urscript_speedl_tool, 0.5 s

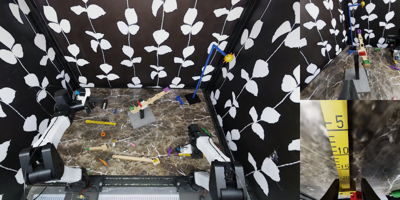R 302 869 284, 28 96 2, 7 -4 100, 36. L -265 590 484, 91 7 40, 39 10 -91, 0. Camera 892, 1 77 64, 100 -1 0

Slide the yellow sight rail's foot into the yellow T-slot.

speedl(in_tool([0.000, -0.002, 0.000, 0.01, 0.00, 0.00]), a=5) # right
rq_move(157) # right
speedl(in_tool([0.000, 0.000, 0.000, 0.00, 0.00, 0.00]), a=5) # left
rq_move(255) # left
